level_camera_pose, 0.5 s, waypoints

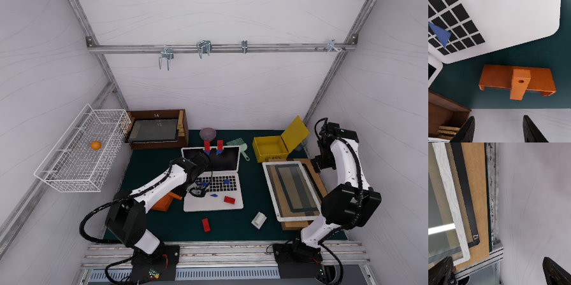R 521 667 424, 46 89 -1, 89 -46 0, 92. L -172 764 389, -38 89 24, -36 9 -93, 51. Camera 890, 0 75 66, 100 0 0
R630667356546589499589454500092 L457691347462589524464509407051

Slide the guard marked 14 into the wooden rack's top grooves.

L491691351522589540453545424052
